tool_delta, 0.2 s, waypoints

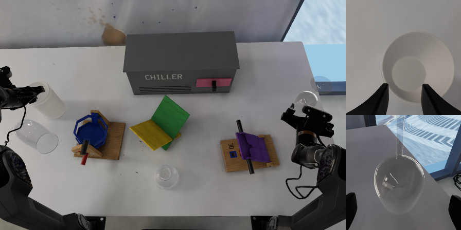R 447 768 379, 40 38 84, 90 0 -43, 99. L -531 687 415, -17 85 49, 92 -4 38, 35. Camera 852, -4 90 44, 100 4 0

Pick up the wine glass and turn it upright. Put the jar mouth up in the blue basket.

R500500500500500500501 L516476505505506501501
